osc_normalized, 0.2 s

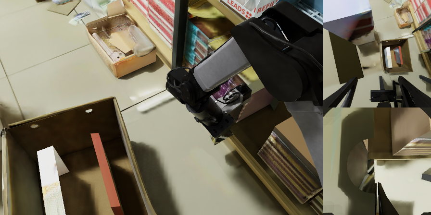R 358 -265 -254, 7 -50 -86, -97 -24 6, 4. L 274 354 171, 50 -1 -87, -2 -100 0, 92. Camera -6 14 439, 55 -16 -82, -28 -96 0

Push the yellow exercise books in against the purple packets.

[0.053, -0.170, -0.001, -0.003, -0.009, -0.007, 0.93, 0.000, 0.000, 0.000, 0.000, 0.000, 0.000, -1.00]
